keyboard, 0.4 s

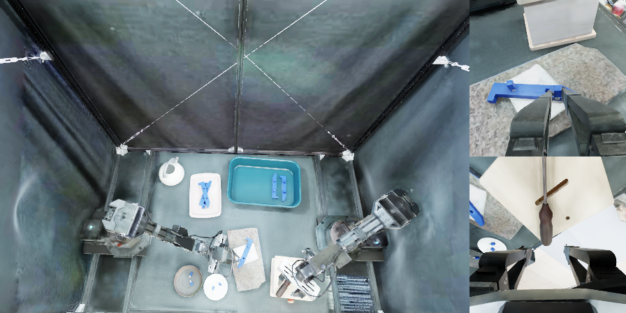R 210 1084 5, -24 93 -27, 74 -1 -67, 46. L 33 1188 118, 87 45 -21, -26 6 -96, 8. Camera 1258, 2 89 45, 100 -2 0

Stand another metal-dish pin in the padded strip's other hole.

L> d12 f2 w4 k3 q2 l3 x6
